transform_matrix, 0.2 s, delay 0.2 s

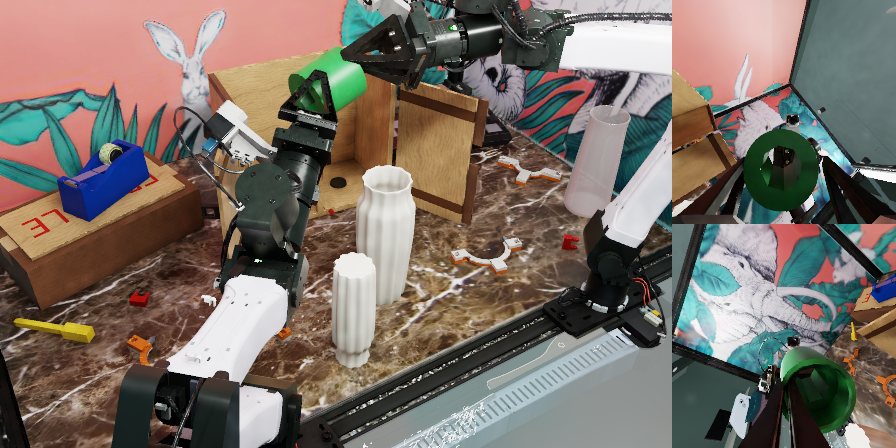R 202 54 427, 20 98 -2, 50 -12 -85, 9. L 198 113 387, 62 -61 49, -53 12 84, 82. Camera -474 480 797, 67 -40 -62, -51 -86 0
right matrix: 0.839 0.505 0.202 0.202 -0.163 -0.120 0.979 0.054 0.519 -0.855 -0.019 0.427; gripper: 0.009
left matrix: 0.570 -0.534 0.625 0.198 0.784 0.124 -0.608 0.113 0.247 0.836 0.489 0.387; gripper: 0.082

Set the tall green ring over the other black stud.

right matrix: 0.831 0.509 0.225 0.205 -0.183 -0.132 0.974 0.052 0.525 -0.851 -0.017 0.426; gripper: 0.000
left matrix: 0.570 -0.512 0.643 0.185 0.787 0.117 -0.606 0.130 0.235 0.851 0.469 0.360
